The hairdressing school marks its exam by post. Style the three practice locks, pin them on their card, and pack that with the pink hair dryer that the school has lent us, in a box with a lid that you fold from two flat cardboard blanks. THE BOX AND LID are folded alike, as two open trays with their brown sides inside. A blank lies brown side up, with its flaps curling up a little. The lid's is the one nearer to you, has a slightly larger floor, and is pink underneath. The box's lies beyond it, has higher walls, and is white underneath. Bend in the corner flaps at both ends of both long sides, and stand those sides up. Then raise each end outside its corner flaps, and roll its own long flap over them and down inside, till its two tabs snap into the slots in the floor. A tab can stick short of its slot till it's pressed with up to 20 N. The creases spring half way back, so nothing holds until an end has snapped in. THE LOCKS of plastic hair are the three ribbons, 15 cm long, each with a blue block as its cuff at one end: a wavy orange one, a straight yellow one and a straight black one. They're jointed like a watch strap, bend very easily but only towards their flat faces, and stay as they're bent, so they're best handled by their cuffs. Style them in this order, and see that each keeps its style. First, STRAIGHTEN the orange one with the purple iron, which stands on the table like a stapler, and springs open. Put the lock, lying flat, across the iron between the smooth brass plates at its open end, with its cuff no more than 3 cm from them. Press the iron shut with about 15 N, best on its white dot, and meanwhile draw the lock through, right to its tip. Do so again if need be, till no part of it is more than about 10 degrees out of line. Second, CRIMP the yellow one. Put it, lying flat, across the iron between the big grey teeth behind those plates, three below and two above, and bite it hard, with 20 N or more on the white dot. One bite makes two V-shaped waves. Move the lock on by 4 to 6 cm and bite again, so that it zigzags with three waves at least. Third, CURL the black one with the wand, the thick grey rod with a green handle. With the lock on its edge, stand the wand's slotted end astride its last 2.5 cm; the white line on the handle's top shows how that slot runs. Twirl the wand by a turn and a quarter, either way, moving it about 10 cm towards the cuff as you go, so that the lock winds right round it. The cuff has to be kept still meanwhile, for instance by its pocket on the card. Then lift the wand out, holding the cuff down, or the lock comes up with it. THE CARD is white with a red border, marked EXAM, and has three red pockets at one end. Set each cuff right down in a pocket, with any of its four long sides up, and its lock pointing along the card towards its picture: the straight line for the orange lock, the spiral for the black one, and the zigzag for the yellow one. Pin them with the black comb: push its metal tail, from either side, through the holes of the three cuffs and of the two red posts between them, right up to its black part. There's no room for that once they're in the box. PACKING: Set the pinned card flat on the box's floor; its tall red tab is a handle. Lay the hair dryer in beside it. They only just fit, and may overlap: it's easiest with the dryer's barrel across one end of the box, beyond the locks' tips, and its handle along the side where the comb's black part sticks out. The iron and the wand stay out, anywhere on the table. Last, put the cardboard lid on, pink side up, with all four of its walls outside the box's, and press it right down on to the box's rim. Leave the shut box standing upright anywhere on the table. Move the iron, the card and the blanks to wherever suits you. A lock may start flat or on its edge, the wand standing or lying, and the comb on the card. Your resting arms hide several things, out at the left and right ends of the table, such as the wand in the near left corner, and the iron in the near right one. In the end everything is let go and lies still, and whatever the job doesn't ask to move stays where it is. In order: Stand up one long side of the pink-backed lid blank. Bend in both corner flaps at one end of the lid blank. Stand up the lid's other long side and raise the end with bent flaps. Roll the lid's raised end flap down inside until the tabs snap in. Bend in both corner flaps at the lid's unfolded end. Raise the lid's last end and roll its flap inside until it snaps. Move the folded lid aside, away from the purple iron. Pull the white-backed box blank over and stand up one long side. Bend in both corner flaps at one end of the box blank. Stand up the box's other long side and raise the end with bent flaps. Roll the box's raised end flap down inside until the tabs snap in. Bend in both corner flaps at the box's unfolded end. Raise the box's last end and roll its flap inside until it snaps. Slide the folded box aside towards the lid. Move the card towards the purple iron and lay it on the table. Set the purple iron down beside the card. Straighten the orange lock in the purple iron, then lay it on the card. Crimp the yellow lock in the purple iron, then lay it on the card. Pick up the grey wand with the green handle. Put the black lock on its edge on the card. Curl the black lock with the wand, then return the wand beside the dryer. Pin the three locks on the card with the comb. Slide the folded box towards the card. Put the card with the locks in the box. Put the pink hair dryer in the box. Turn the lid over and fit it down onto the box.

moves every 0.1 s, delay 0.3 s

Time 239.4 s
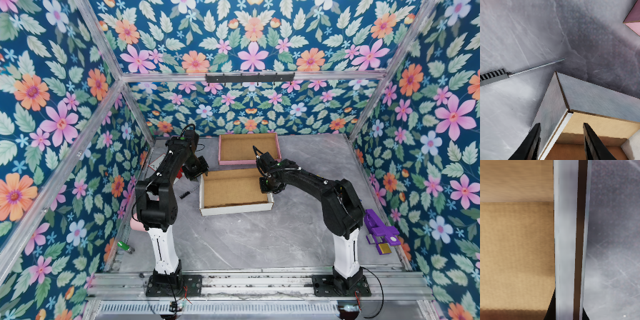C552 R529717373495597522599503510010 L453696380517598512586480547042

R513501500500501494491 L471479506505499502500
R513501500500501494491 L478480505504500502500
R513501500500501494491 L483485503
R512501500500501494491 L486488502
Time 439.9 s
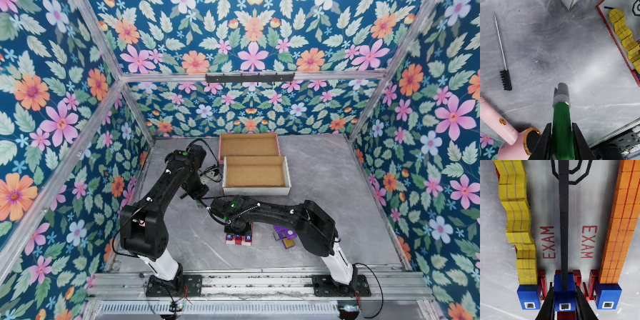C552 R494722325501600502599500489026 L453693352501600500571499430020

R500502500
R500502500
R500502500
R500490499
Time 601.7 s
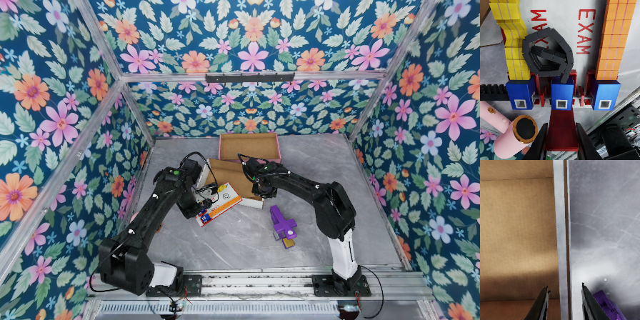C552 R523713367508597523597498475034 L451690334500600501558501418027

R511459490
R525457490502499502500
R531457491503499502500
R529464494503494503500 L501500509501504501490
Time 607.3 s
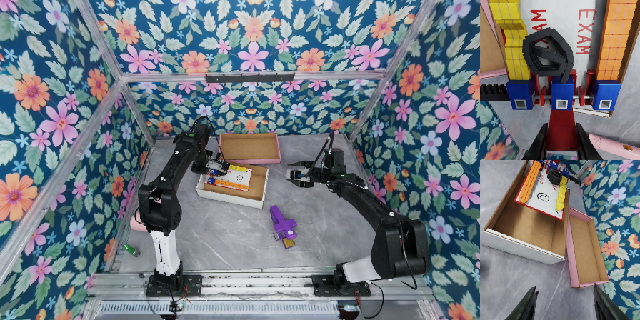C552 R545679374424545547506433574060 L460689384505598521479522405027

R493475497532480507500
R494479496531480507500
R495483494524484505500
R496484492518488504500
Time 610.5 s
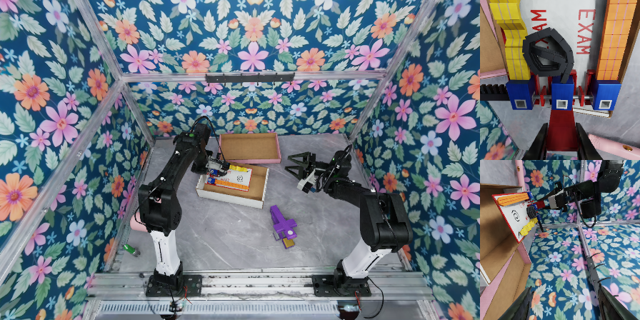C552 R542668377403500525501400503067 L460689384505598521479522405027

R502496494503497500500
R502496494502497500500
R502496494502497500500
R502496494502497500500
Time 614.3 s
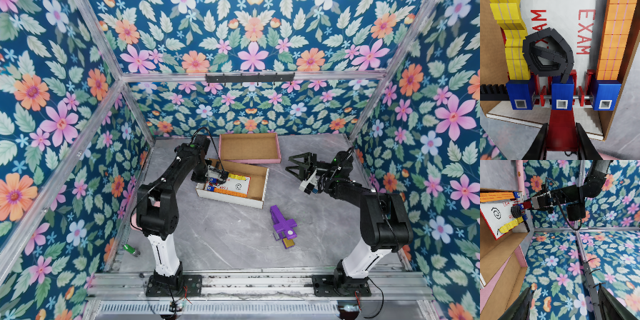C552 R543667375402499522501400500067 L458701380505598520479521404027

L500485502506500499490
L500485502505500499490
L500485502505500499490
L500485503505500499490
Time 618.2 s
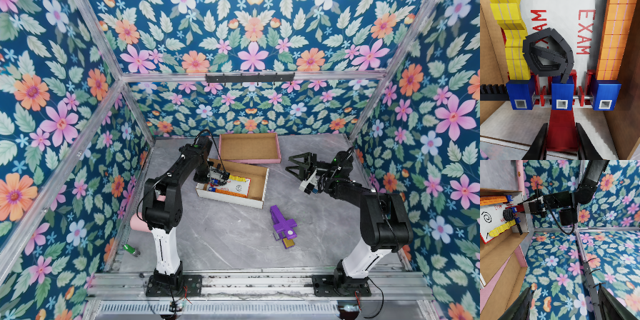C552 R543667375402499522501400500067 L459709385504599513479514403027

L499515495489500503490
L499515494491500502490
L499515493492500502490
L498514492494500502490
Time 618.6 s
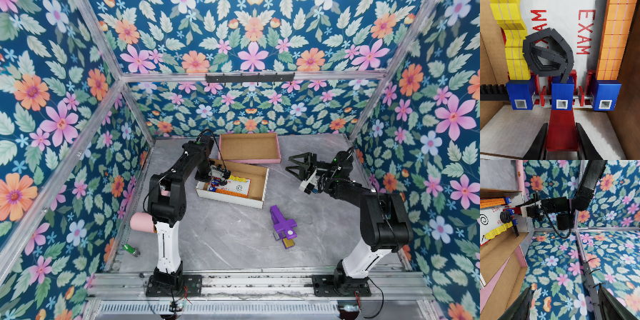C552 R543667375402499522501400500067 L459712385502600507479507403027

L499516492494500502490
L498515493494500502490
L499515493494500502490
L499514493495500502490
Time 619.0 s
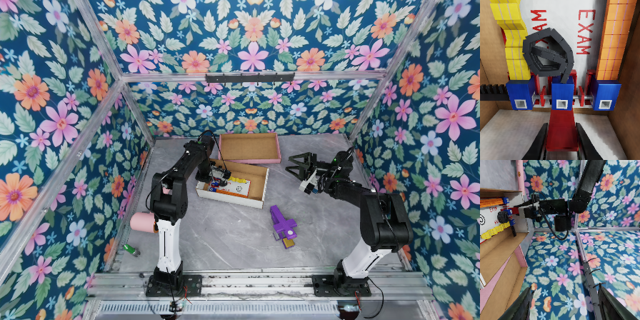C552 R543667375402499522501400500067 L459713385502600506479506402027

L499513493495500502490
L498513493495500502490
L499512493495500502490
L499511493495500502490
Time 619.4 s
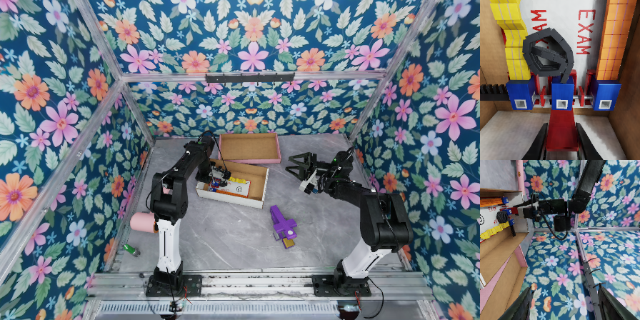C552 R543667375402499522501400500067 L459714385502600506479506402027

L498511493495500502490
L498511493495500502490
L499511493495500502490
L499511493495500502490
L499511493495500502490
L499511493495500502490
L498511493495500502490
L498511493495500502490
L498509494495500501490
L498506494496500501490
L499504494497500501490
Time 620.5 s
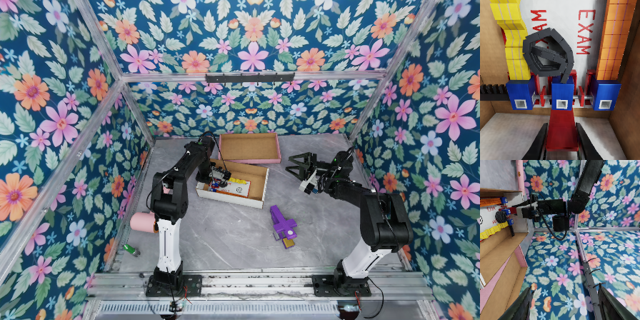C552 R543667375402499522501400500067 L459715384502600504479505402027

L499504495497500501490
L499504494497500501490
L499504495497500501490
L499504495497500501490
L499503495497500501490
L499503495497500501490
L499503495497500501490
L499503495497500501490
L499504495497500501490
L499503495497500501490
L499503496
L499503497
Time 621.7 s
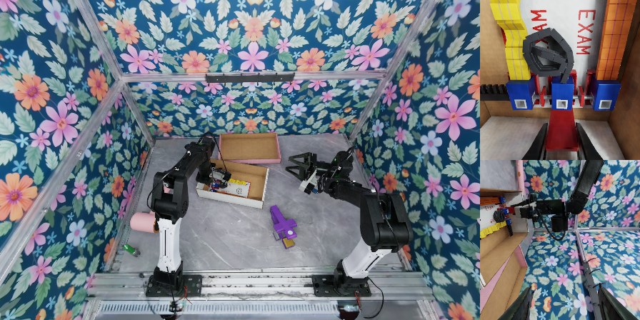C552 R543667375402499522501400500067 L458716384502600503479503402027

L499503498
L499502498
L499502498
L499502498
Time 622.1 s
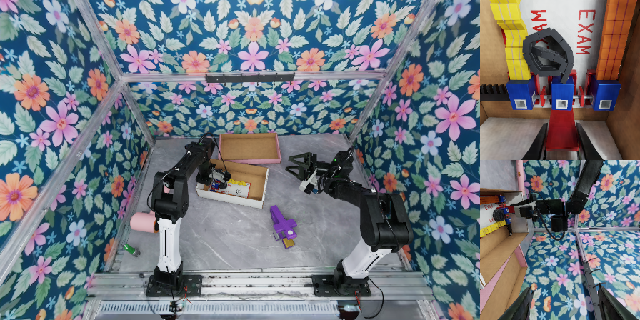C552 R543667375402499522501400500067 L458716383502600502479502402027

L499502498
L499502498
L499502498
L499502499
L499502499
L498502499
L498502499
L499502499
L499502499
L499502499
L499502499
L499502499499500501514
L499501499499500501513
L498501500500500501512
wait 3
L499490500502500501500
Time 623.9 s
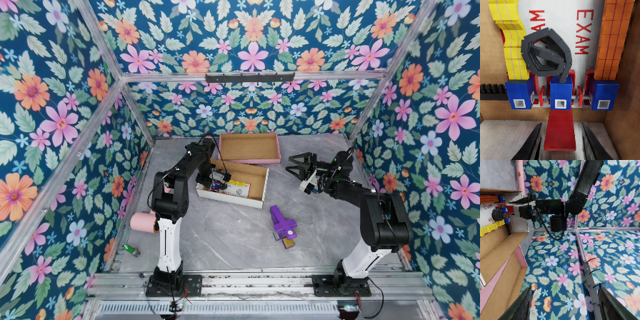C552 R543667375402499522501400500067 L458716382501600500479501402039

L499481500504500500500
L498469499506500500500
L498458498509500499500
L496446497512499498500
L494440495513497497500
L487454490509491497500
L480472485503486497500
L472489482498480496508
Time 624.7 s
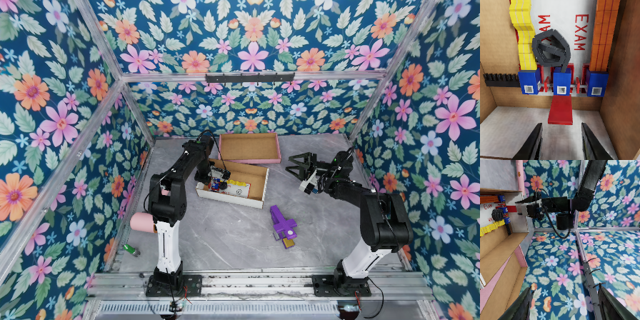C552 R543667375402499522501400500067 L458705383503600509479509403039

L470496481496476494508
L470495480497474493508
L472492481498473492500
L474489482499473493505
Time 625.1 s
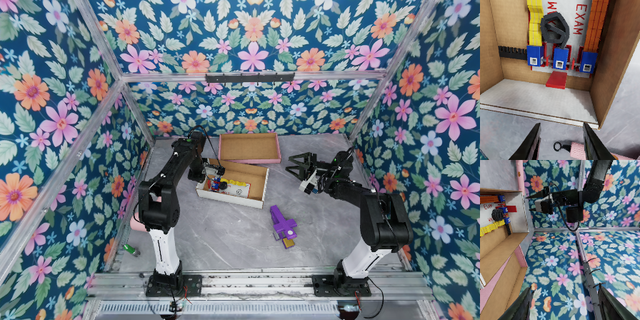C552 R543667375402499522501400500067 L450702379503600509495509401046

L475490483498473493500
L475492482498473493500
L474494481497473493500
L474494480497473494500
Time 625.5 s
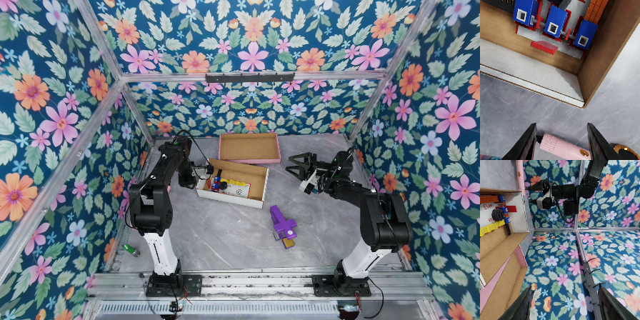C552 R543667375402499522501400500067 L439702374506600505522503403052

L474493481497474494500
L475492481496474495500
L475493481496474495500
L475493481496473495500
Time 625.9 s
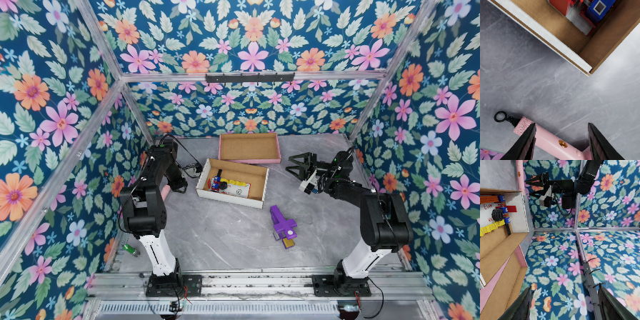C552 R543667375402499522501400500067 L428704368509600500550495414052

L475494480495473495500
L475494480495473496500
L475495480494474496500
L476497480494474497500
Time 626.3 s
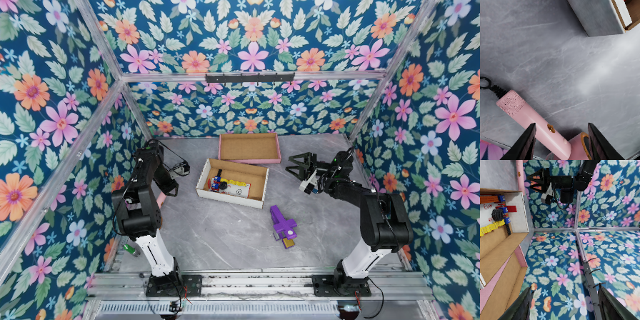C552 R543667375402499522501400500067 L418704363513599497571489431052

L476498481493474497500
L485498486495481497500
L487499488495483497500
L488500491496485497500
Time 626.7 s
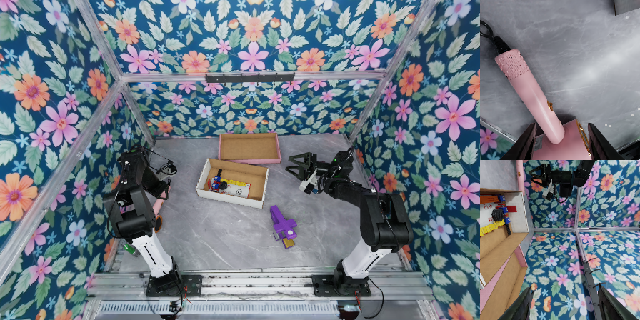C552 R543667375402499522501400500067 L409704358515599495585485449052

L488500492496485497500
L490499495497488498500
L493500497498491499500
L496501498499493499500
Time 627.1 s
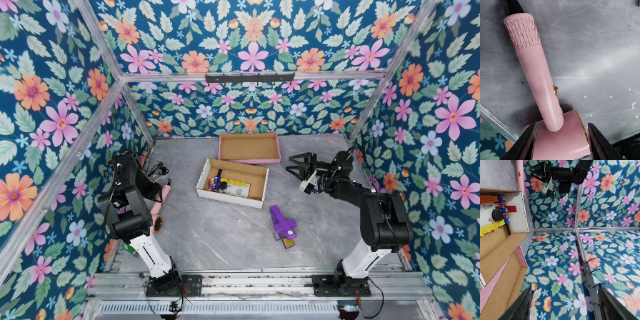C552 R543667375402499522501400500067 L404705354517598492591481464052

L495502497499493499500
L494503497498492499500
L494505497498492498500
L494506497498493498500
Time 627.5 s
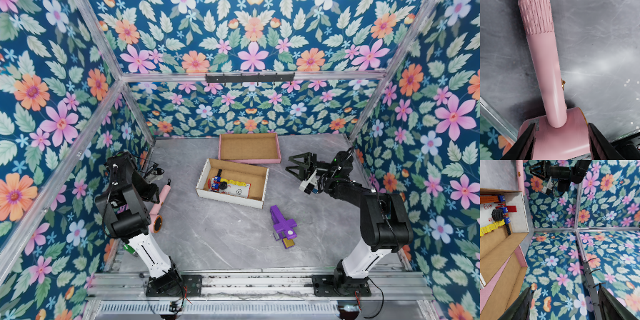C552 R543667375402499522501400500067 L402705353518598491594480471052

L495504498499494499500
L497501499500496499500
hold
hold
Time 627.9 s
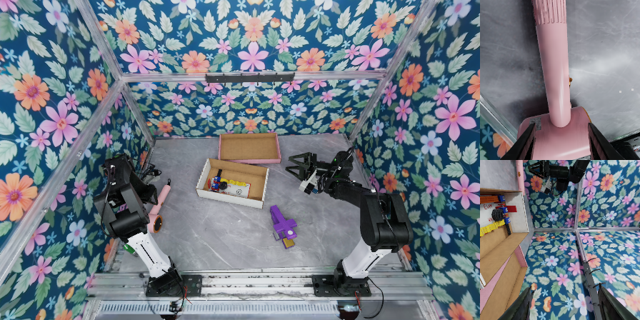C552 R543667375402499522501400500067 L400707352520598490595479478052

hold
L502509498501495499500
L504518496501493499500
L504517496500494500500
L503515498502495501500
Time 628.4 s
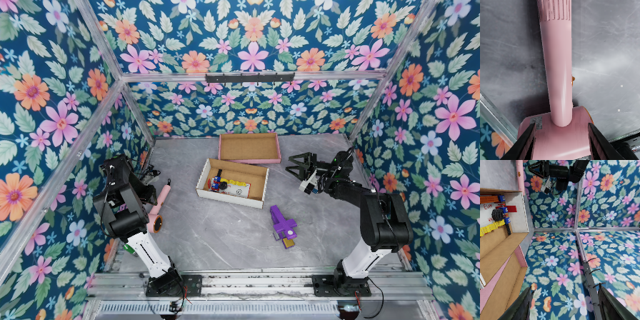C552 R543667375402499522501400500067 L400708352521597490595478480052

L501512503504496502500
L501510502503497501500
L501508503503498501500
L500506504504499502500
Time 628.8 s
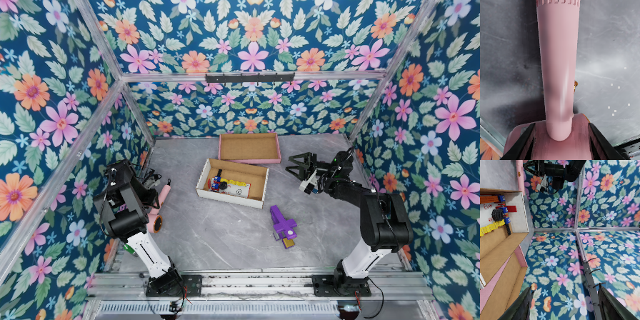C552 R543667375402499522501400500067 L401714350522597489596476485052

L502509502
L502506501
L501504503
L501505503
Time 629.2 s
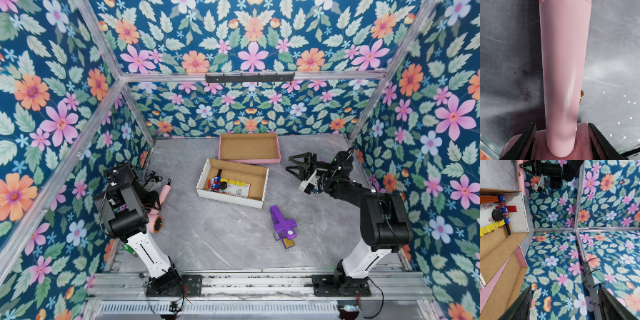C552 R543667375402499522501400500067 L401718350522597490596477486052

L502507502
L503508500
L502505501
L502503501
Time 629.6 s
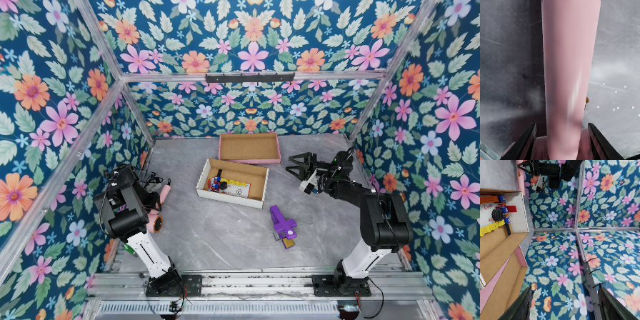C552 R543667375402499522501400500067 L401720350521597491597478487052

L502502501
L502502500
L502502500
L503501500
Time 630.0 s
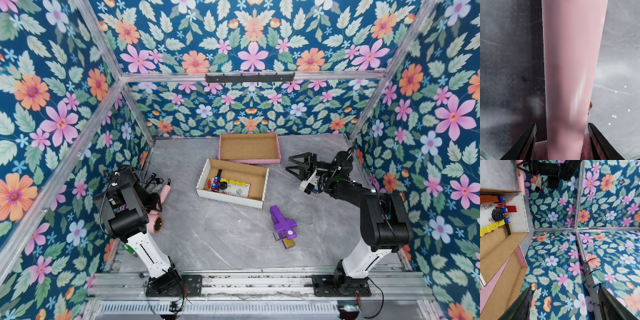C552 R543667375402499522501400500067 L401720350521598492597478487052

L503501499
L503501499
L503501499
L503501499
L503501499
L502501500
hold
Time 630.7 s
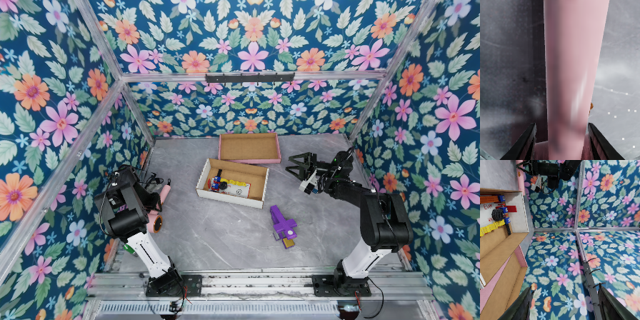C552 R543667375402499522501400500067 L401721350521598492597479487052

L501500500500500500460
L501500500500500500460
L501500500500500500465
L501500500500500500468
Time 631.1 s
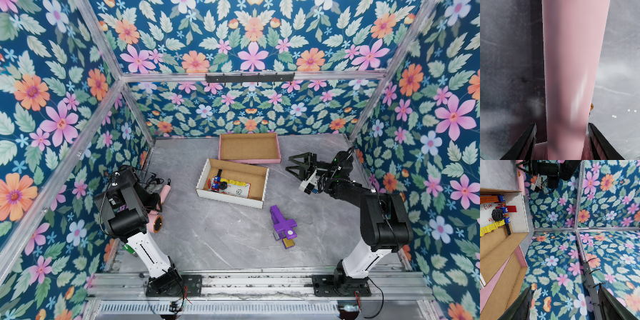C552 R543667375402499522501400500067 L401721350521597492597478487035

L501500500500500500467
L501500500500500500467
hold
hold
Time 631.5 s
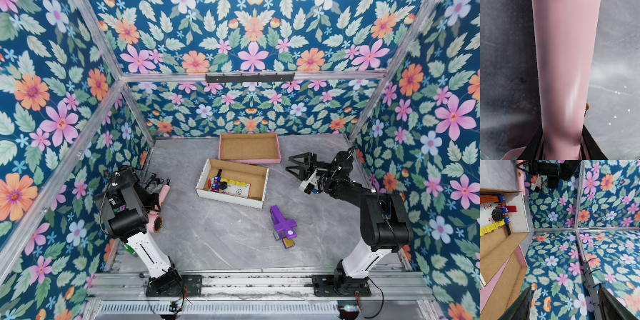C552 R543667375402499522501400500067 L401720350521597492597478487033

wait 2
L500493501
L501485502501500500490
L505474505501499500490
L510463508501498500490
L515454511501496500490
L519450510501495500490
L526451509501491500490
L531452508501488500490
L538457509501483500490
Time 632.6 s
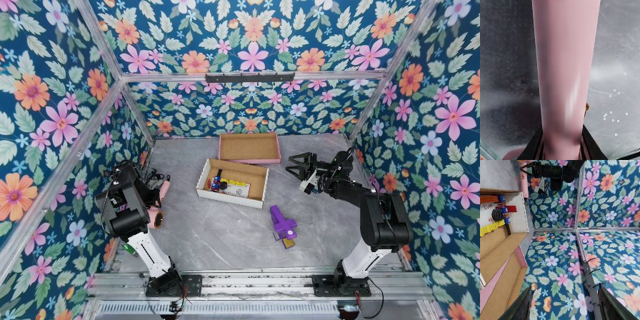C552 R543667375402499522501400500067 L404714354521597493597478489033

L542462511501479500490
L534469509502480500490
L534470511502479500490
L534469512503477500490
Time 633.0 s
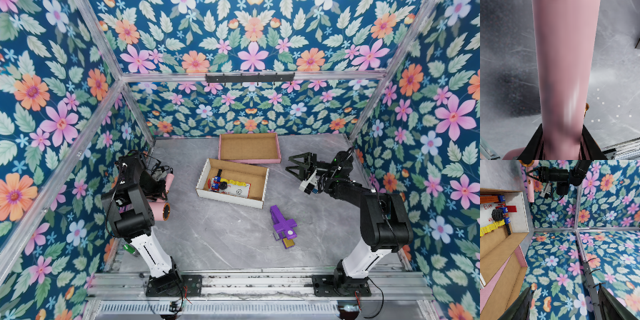C552 R543667375402499522501400500067 L415706358522597494598478500033

L529470512504479500490
L533469515505479500490
L534469518505478500490
L529471518506480501490
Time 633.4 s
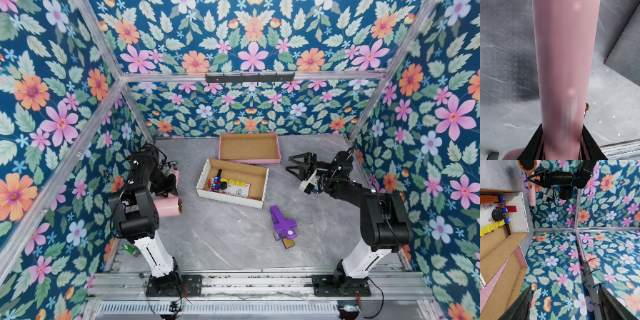C552 R543667375402499522501400500067 L426702360523597495596479518033

L532473520506479501490
L534474520506478500490
L530475520507480500490
L532477522507479501490
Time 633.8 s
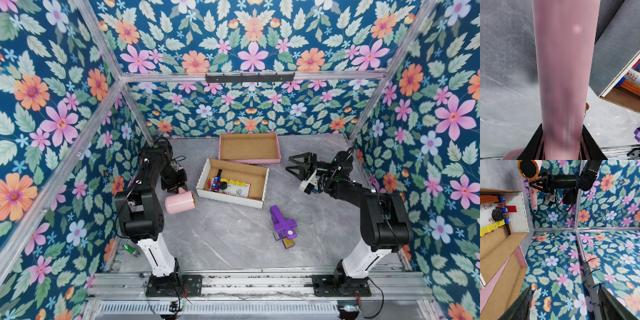C552 R543667375402499522501400500067 L438699364522597499591480537033

L533479524506478501490
L529481524506479501490
L531484526506479501490
L531490526504478501490
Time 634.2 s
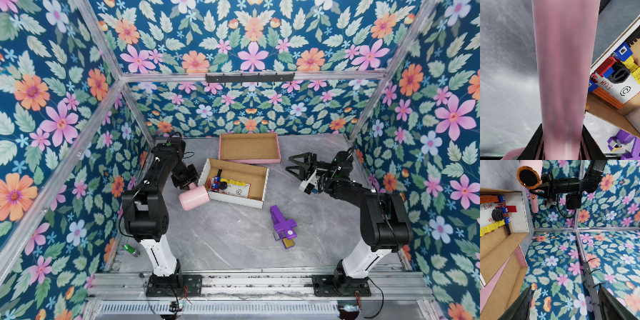C552 R543667375402499522501400500067 L448697368522598503584480550033

L528492525503480501490
L532491526505479501490
L533489527506478501490
L530488526507479501490
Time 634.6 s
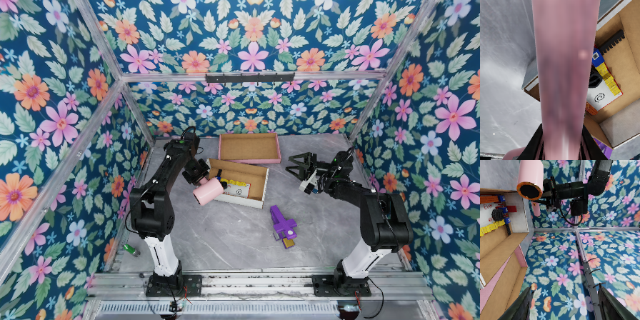C552 R543667375402499522501400500067 L461695373520598507573480565033

L532487527508479500490
L533487526509477500490
L526487524508481500490
L529486524511480500490
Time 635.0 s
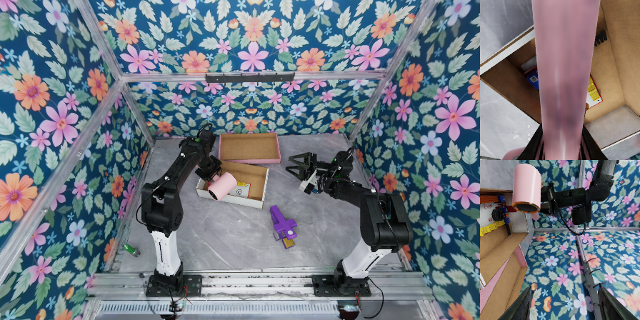C552 R543667375402499522501400500067 L471695377518598511563480575033

L532485525512479500490
L523485523511483500490
L526484524513483500490
L522484523513483500490
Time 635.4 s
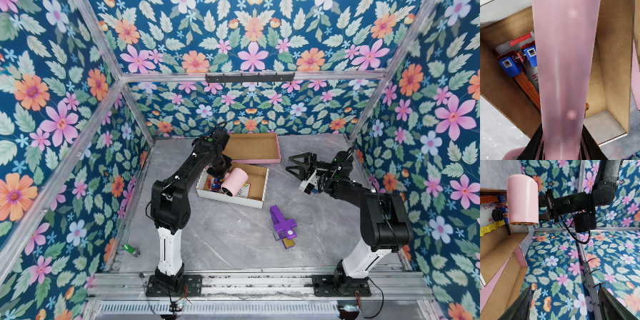C552 R543667375402499522501400500067 L483695381514597518548478585033

L522483524513483500490
L517483522512487500490
L515483520512489499490
L512483518511489500490
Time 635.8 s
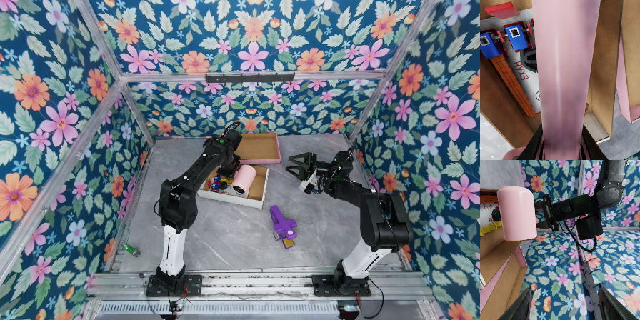C552 R543667375402499522501400500067 L491695384510597524537474589033

L511483519511490500490
L512483519511491500490
L510484515510493500490
L509484515510493500490
